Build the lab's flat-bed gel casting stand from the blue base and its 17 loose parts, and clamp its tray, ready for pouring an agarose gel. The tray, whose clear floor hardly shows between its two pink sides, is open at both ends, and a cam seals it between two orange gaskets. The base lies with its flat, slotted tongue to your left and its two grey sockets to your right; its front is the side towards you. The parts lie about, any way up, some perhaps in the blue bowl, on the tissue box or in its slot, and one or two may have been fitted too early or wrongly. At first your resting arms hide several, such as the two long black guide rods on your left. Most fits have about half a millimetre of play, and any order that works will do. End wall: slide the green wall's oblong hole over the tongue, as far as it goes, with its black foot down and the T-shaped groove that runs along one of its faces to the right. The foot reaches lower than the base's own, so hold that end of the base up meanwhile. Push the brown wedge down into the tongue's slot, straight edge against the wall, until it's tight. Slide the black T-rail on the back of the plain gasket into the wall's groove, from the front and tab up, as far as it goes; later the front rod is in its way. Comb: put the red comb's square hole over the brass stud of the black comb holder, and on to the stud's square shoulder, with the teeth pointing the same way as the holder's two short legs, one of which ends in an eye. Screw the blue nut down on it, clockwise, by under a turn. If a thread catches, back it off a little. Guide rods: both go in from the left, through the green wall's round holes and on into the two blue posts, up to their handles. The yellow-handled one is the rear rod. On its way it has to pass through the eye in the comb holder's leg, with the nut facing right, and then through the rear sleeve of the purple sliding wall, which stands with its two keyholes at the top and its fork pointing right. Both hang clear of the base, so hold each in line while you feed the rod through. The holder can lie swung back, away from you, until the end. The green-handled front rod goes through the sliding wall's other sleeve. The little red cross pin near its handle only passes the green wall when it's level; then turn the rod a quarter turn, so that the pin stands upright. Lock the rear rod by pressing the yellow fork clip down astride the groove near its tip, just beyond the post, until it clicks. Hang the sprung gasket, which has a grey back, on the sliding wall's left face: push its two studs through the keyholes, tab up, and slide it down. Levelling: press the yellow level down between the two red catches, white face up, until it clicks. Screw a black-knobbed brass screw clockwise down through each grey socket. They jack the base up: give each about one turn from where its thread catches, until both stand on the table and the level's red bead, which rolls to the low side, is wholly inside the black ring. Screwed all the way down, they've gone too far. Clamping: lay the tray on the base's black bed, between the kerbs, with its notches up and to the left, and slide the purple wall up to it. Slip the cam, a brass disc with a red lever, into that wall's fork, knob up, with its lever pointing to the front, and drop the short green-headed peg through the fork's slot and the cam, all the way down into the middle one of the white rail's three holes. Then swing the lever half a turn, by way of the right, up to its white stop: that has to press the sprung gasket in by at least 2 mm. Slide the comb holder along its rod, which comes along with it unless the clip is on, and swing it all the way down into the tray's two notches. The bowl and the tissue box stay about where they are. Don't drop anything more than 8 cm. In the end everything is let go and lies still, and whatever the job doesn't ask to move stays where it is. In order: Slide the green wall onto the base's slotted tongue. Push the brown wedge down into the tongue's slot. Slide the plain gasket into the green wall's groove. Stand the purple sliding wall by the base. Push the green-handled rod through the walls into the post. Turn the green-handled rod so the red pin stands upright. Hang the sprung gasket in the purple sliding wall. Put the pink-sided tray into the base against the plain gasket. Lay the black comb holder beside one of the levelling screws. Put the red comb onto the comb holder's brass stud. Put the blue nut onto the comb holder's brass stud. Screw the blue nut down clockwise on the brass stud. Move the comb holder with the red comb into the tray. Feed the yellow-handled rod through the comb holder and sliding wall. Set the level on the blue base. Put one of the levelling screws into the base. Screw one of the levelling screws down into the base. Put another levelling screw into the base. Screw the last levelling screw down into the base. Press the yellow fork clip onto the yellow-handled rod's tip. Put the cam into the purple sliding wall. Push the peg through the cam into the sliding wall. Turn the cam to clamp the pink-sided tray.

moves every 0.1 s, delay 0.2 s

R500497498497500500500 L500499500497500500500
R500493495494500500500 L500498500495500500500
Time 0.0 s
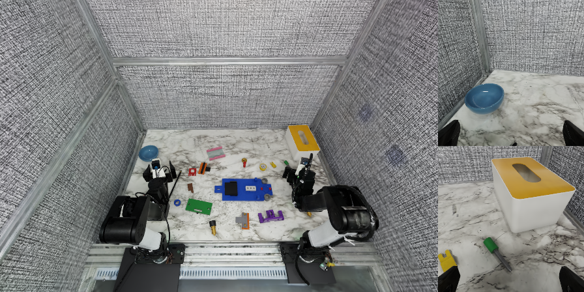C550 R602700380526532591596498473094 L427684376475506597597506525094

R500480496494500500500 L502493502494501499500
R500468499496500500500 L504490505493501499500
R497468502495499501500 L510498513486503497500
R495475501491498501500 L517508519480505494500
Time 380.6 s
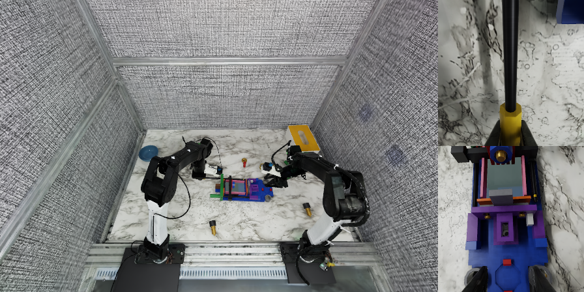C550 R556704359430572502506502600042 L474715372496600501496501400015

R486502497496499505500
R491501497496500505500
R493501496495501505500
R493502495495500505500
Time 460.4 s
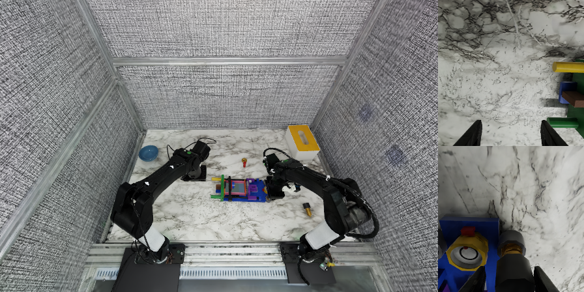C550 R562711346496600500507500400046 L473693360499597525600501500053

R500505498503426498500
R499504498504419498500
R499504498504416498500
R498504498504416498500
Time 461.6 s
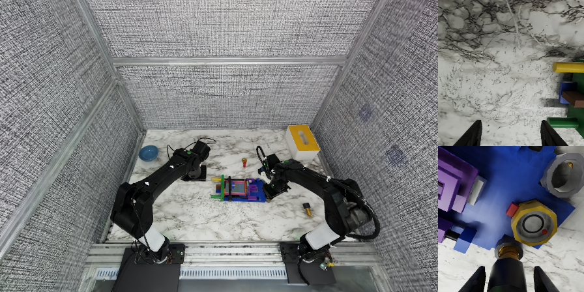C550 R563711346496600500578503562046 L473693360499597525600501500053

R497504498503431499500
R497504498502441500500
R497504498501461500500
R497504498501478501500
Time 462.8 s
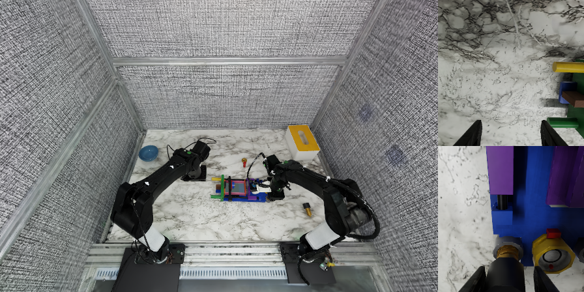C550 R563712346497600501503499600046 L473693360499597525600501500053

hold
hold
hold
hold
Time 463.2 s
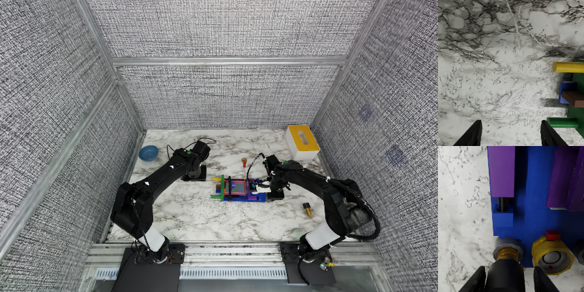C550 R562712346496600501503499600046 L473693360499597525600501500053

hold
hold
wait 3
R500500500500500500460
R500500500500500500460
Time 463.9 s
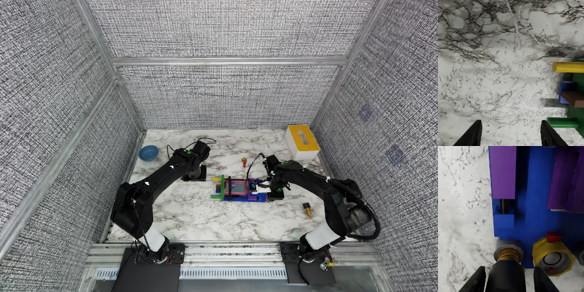C550 R562712345496600501503499600046 L473693360499597525600501500054

R500500500500500500471
R500500500500500500471
R500500500500500500471
R500500500499515500490
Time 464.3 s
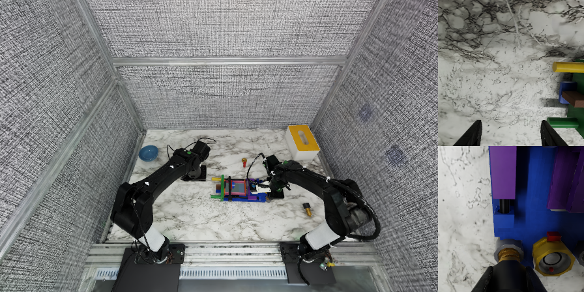C550 R562712345496600501503499600030 L473693360499597525600501500054

R501501499497530500490
R501501499496548500490
R501501500496560499490
R501501500495568499490
R501501500495571499490
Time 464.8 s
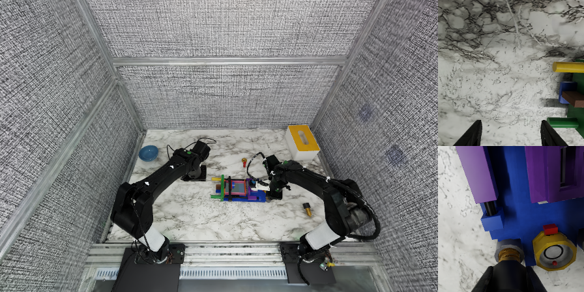C550 R562712345496600501537501593030 L473693360499597525600501500054

R500500501495572499490
R500500501495572499490
R501500501494571499490
R501500501494571499490
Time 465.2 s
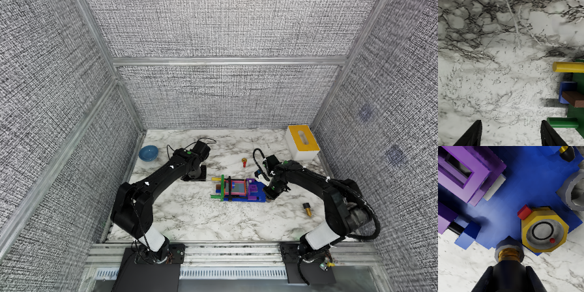C550 R562712345496600501587503550030 L473693360499597525600501500054

R501500502494571499490
R501500502495571498490
R501500502495572498490
R502500503495572498490
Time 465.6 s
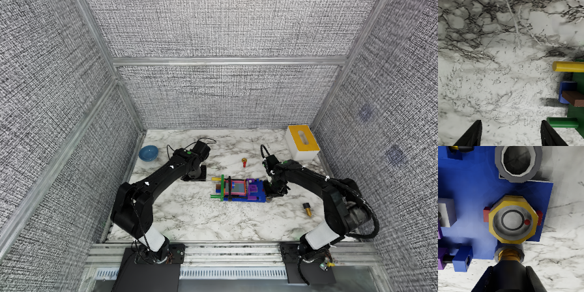C550 R562712345497600499599503486030 L473693360499597525600501500054

R502500503495572497490
R502500503495571497490
R502500503496571497490
R503500504496570496490
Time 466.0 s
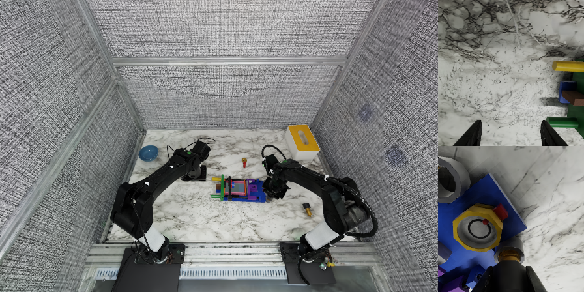C550 R562712345497600497569500428030 L473693360499597525600501500054

R503500504496563496490
R503500505497556496490
R502500505498538497490
R502500505499522498490
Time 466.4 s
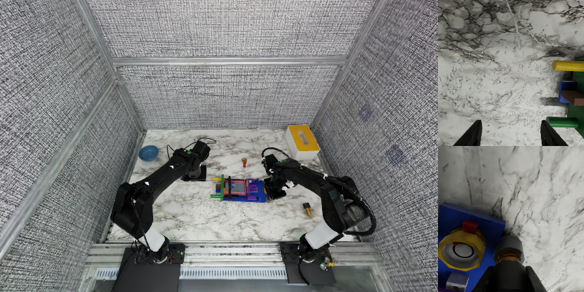C550 R562712344498600495516496401030 L473693360499597525600501500054

R502500505499511498490
R502500506499506499490
R502500506499504499514
R502500506499503499513
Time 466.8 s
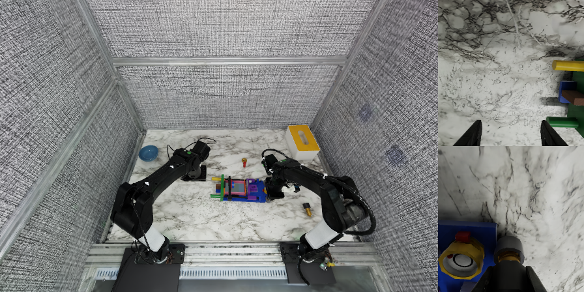C550 R562712344498600495500495400030 L473693360499597525600501500054

R502500505500502499512
R503501502
R504502500
R503502500
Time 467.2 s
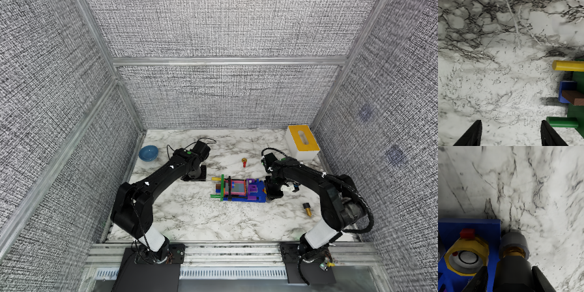C550 R562712346497600495497495400042 L473693360499597525600501500054

R503501500
R503500500
R502500500
R502500500
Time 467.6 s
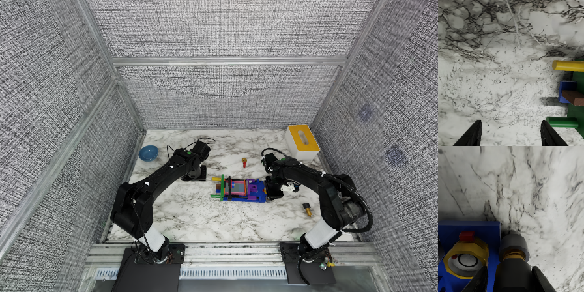C550 R562712346497600494497494400042 L473693360499597525600501500054

hold
hold
hold
hold
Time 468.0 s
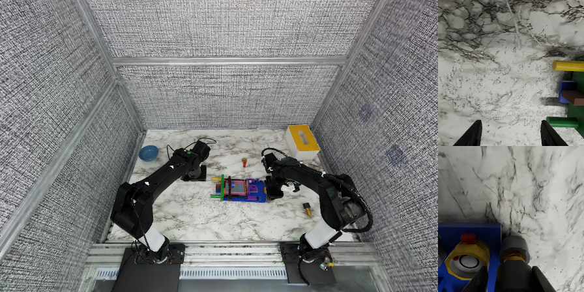C550 R562712346498600494497494400042 L473693360499597525600501500054

hold
R500500499500500500505
R500500499500500500505
hold
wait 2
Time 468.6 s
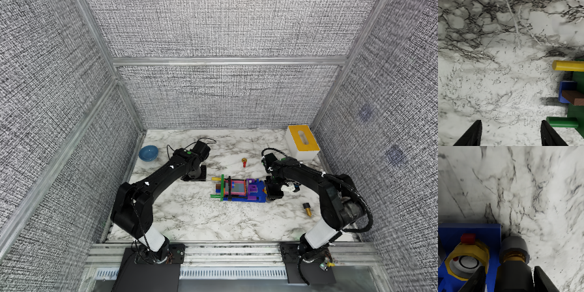C550 R562712346498600494497494400046 L473693360499597525600501500054

hold
R499499498501488501500
R497499496503476502500
R497499496503460502500
R498498497504450503500
R496497500504438503500
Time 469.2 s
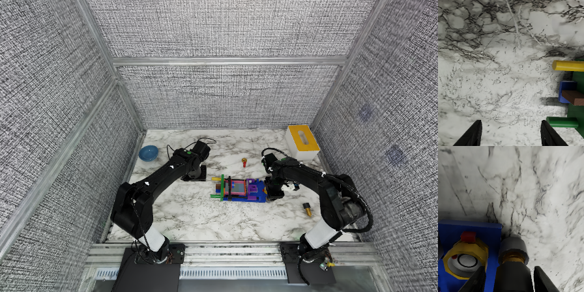C550 R563713345498600494519495402046 L473693360499597525600501500054

R496498500504429504500
R496499501504425504500
R496499501504423504500
R495499501505424504500
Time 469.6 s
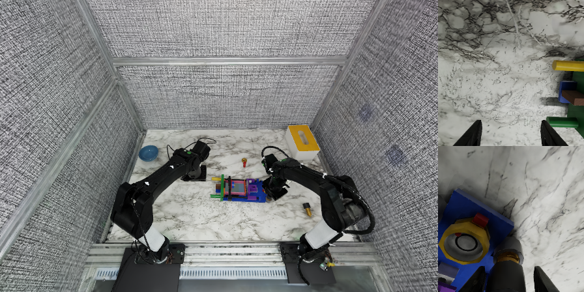C550 R563712345498600495567497426046 L473693360499597525600501500054

R495499501505424504500
R495499501505424504500
R495498502505424504500
R494498502505424505500
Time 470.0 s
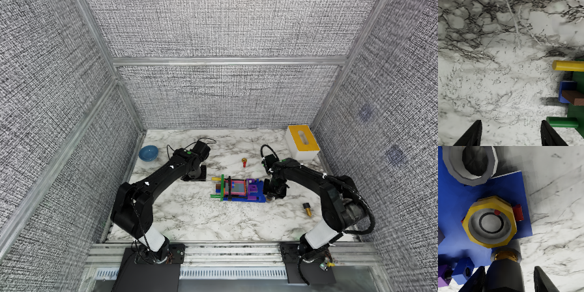C550 R563713344499600494599501488046 L473693360499597525600501500054

R494498502505423505500
R494498502504423505500
R494498501504424505500
R494498501504426505500
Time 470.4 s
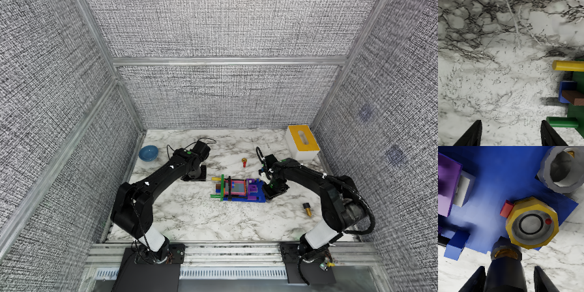C550 R563713344499600495583504556046 L473693360499597525600501500054

R494498501504428505500
R493498501503439505500
R493498500503449505500
R493498501503467505500
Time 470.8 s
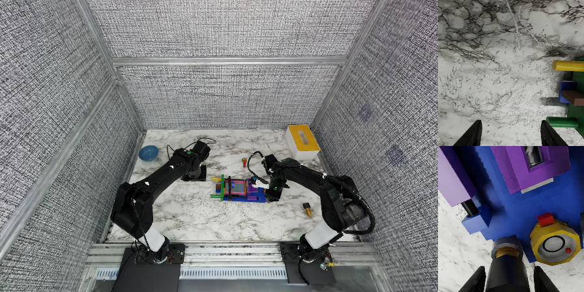C550 R563713345500600495530505595046 L473693360499597525600501500054

R493498500502481504500
R493498500502490504500
R493498500502495504500
R493498500502497504500
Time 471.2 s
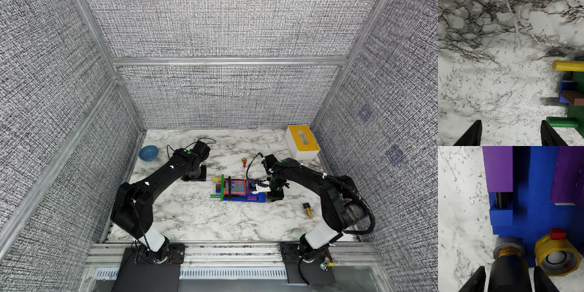C550 R563713345500600495505505600046 L473693360499597525600501500054

R493498500502497504500
R494499500502498503500
R494500500501499503500
R496501499
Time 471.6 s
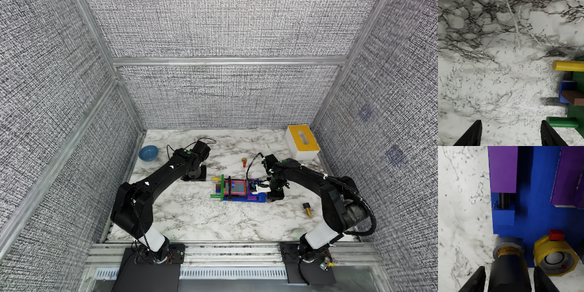C550 R563712345499600497502503600046 L473693360499597525600501500054

R497500500
hold
hold
hold
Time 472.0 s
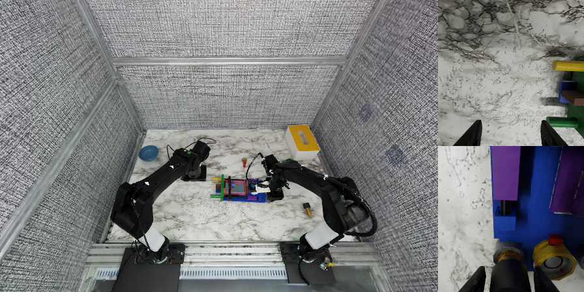C550 R562712345497600497502503600046 L473693360499597525600501500054

hold
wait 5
R500500500500500500460
R500500500500500500460
R501500500500500500471
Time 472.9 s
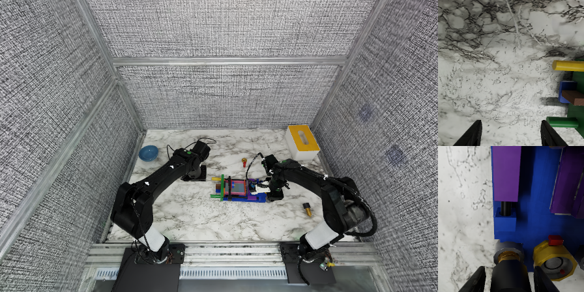C550 R562712345497600497502503600030 L473693360499597525600501500054

R501500500500500500471
R500500500500500500471
R501500500499514499490
R501500499498528499490
R501500500497546498490
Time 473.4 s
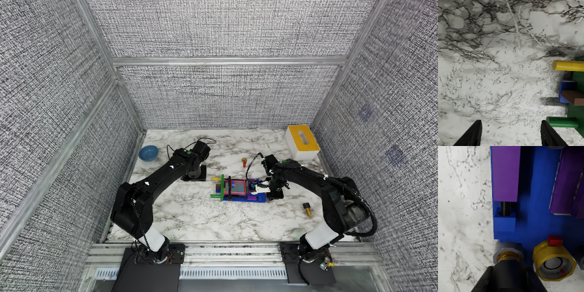C550 R562712345497600497504503600030 L473693360499597525600501500054

R501500500497557498490
R501500500496565497490
R501500501496569497490
R501500501496570497490
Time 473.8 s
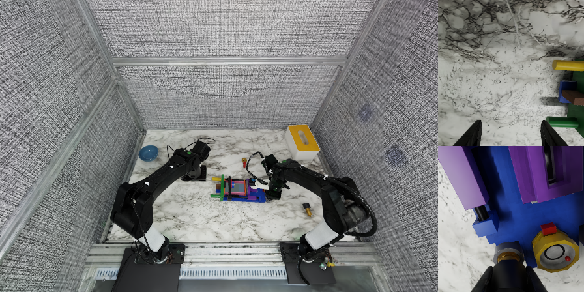C550 R562712345497600497548504587030 L473693360499597525600501500054

R501499501496570497490
R501499502495569497490
R501499502495569497490
R501499503496569497490
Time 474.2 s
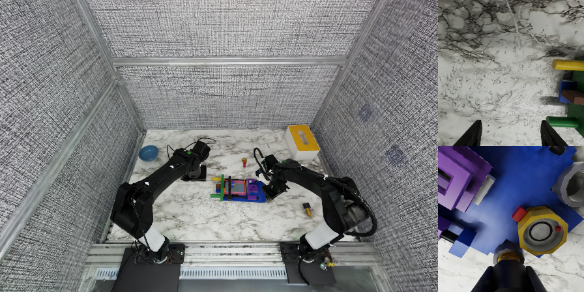C550 R562712344497600497592504540030 L473693360499597525600501500054

R501499503496569496490
R501499503496569496490
R501499503496569496490
R501499503497569496490
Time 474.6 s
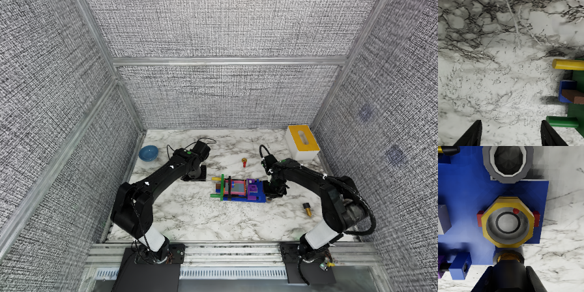C550 R562712344498600494597500477030 L473693360499597525600501500054

R501499504497569495490
R501499504497567495490
R502499505497566495490
R502499505498559495490
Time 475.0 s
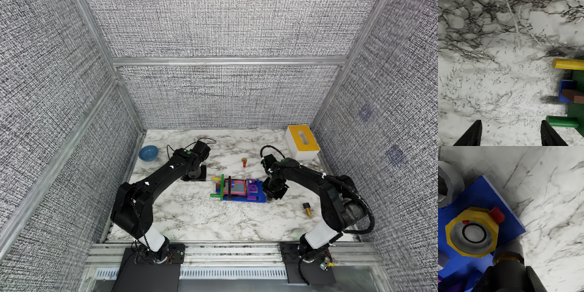C550 R562712344498600493565495424030 L473693360499597525600501500054

R502499506498553495490
R502499506499536496490
R502499507500521497490
R502499507500511498490
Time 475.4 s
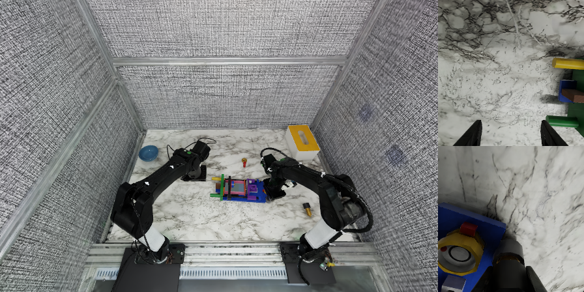C550 R562712343499600491520491402030 L473693360499597525600501500054

R502499507500506499490
R501499507500504499514
R502499507501503499513
R501499506501502499512
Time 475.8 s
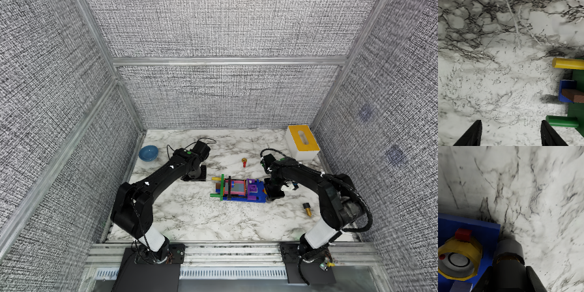C550 R562712343499600490513490401031 L473693360499597525600501500054

R503502501
R504504499
R503503499
R503502499
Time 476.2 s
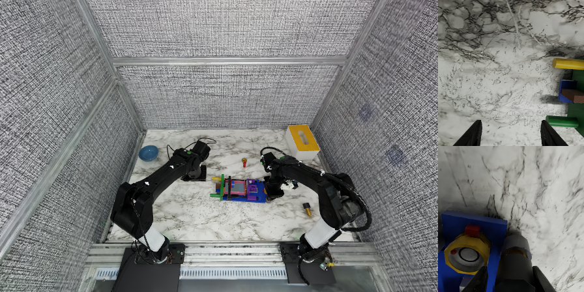C550 R561712345498600491510492401042 L473693360499597525600501500054

R502501499
R502501499
R502501500
R502501499
R502501499
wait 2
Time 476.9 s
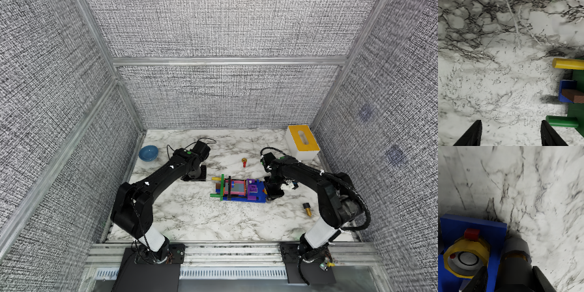C550 R562712345499600491510491401042 L473693360499597525600501500054

R501499498
R502498496499500500500
R503488495498499499500
R504477494497499499500
R505469497497494500508
R506465501499489501508
R517472502498474501505
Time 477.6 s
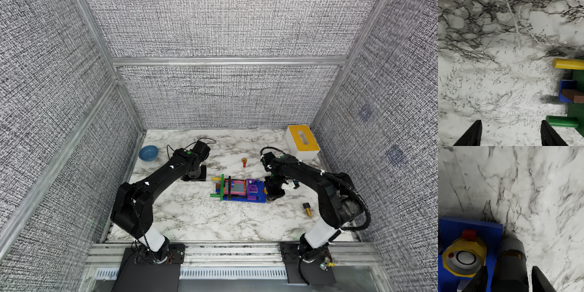C550 R563709345501599489511489401045 L473693360499597525600501500054

R526479502496461502500
R539486501494448503500
R545491501491439504500
R548496498489435506500
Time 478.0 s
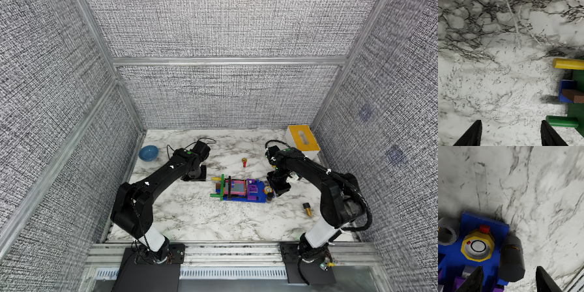C550 R570703348503599488538487408050 L473693360499597525600501500054

R548500496487434507500
R547503492486434510500
R546504490485435512500
R544506487486438515500
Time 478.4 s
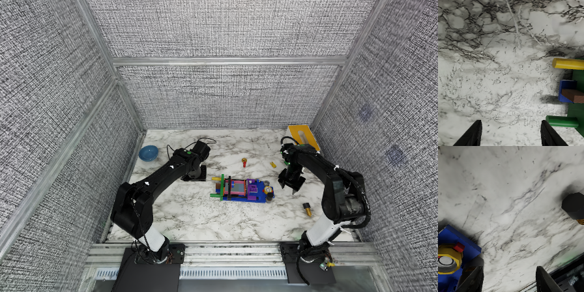C550 R587703347507597479582482445050 L473693360499597525600501500054

R542508485486441517500
R535510484488451516500
R527513482489460514500
R514514483491476510500
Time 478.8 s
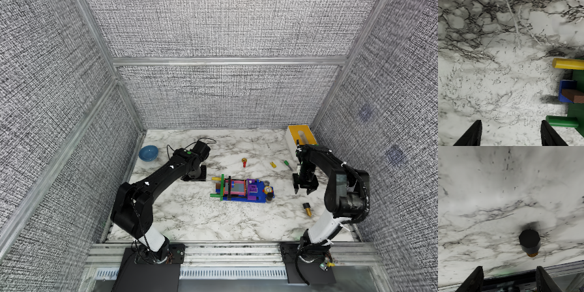C550 R602705344508595471599490495050 L473693360499597525600501500054

R505513487495489507500
R500509493498496505500
R498505496499498504500
R497503499500499503500
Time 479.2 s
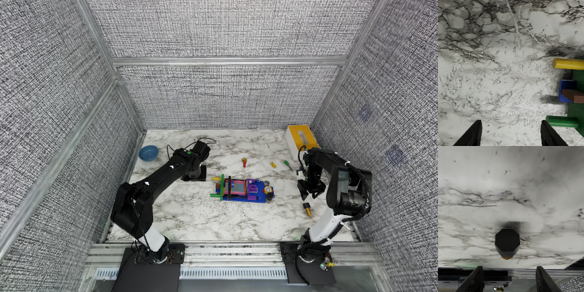C550 R607709339508593465599497513050 L473693360499597525600501500054

R496502499
R496502499
R495502498
R496502498
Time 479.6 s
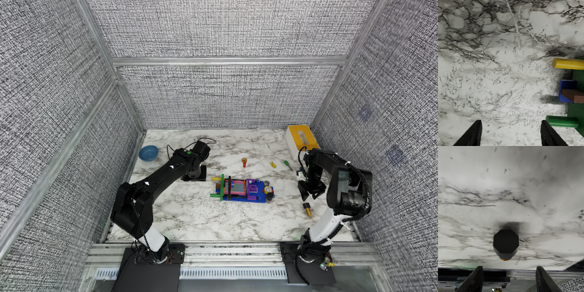C550 R607709340508593465599497514050 L473693360499597525600501500054

R496501499
R497501500
R497500500
R498500500
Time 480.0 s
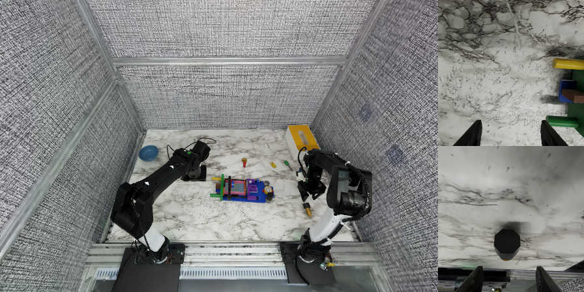C550 R607709339507593464599498515050 L473693360499597525600501500054

hold
hold
hold
hold
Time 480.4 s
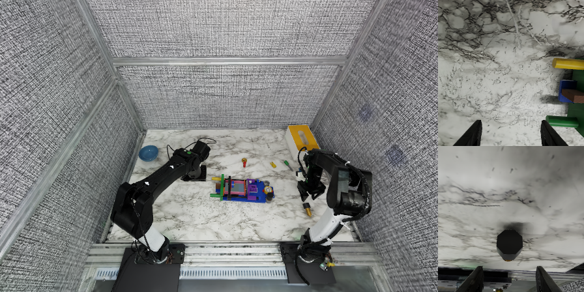C550 R606710339506593465599499514050 L473693360499597525600501500054

R500509499500503500500
R501518499500505499500
R501525497500505499500
R503527497500505499500
R503521498501504499500
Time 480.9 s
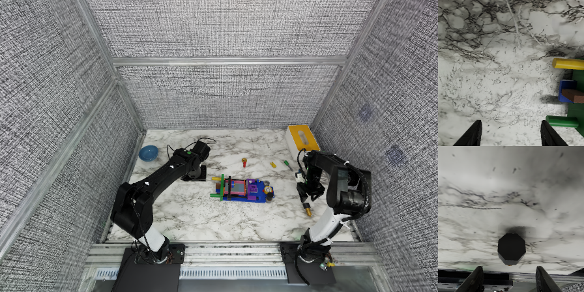C550 R606714337505593463599500513050 L473693360499597525600501500054

R503516499502503499500
R502509499
R501506498501502499500
R502503500
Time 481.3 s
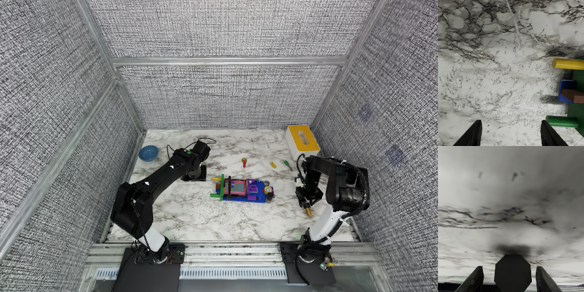C550 R606720335504592462599500511050 L473693360499597525600501500054

R502501501
R502500501
hold
hold
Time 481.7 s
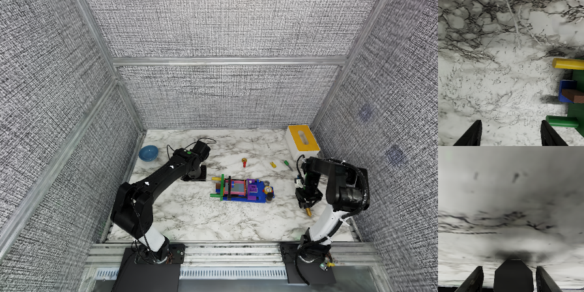C550 R606720335504592462599500511050 L473693360499597525600501500054

R501500500500502500460
R501500500500502500460
R501500501500501500469
R501500500500501500471
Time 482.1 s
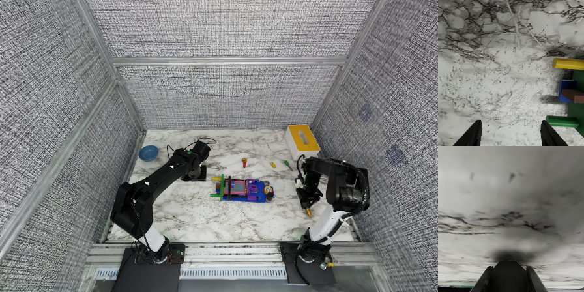C550 R606720335504592462599500510030 L473693360499597525600501500054

R500500501500500500471
R500500501500500500471
R498485500500500501490
R495470499499500502490
R486458515510499506490
R478450532522498508490
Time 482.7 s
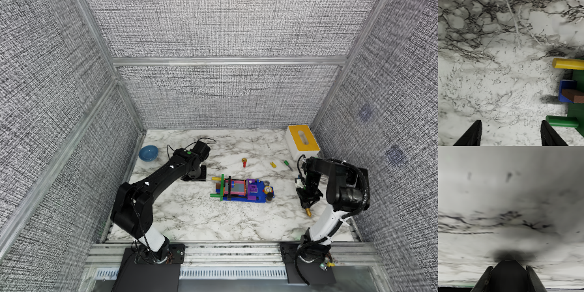C550 R606719335503592461600501509030 L473693360499597525600501500054

R464454553538495513490
R453462568548492517490
R445468573552487520490
R443470573553484521490
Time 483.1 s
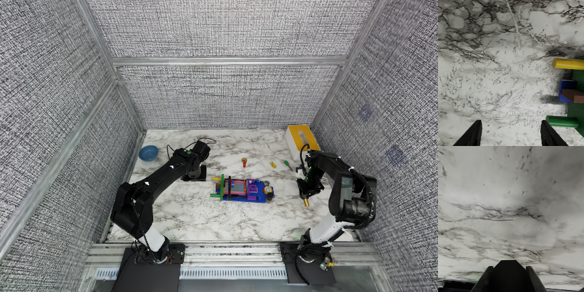C550 R599706347495599491599506511030 L473693360499597525600501500054

R441464568554480521490
R439455566556477520490
R437446558558474520490
R436440552560472519490
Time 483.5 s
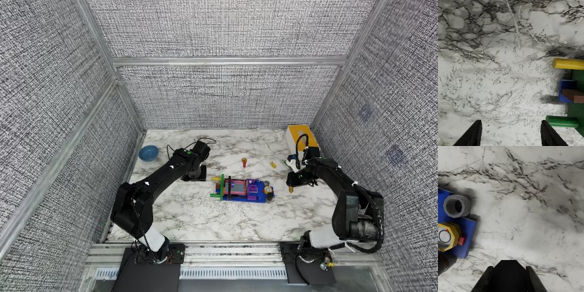C550 R584702362474592531594517529030 L473693360499597525600501500054

R441449537556473517490
R445458525553474514490
R461480514540481509490
R474495508529487505490
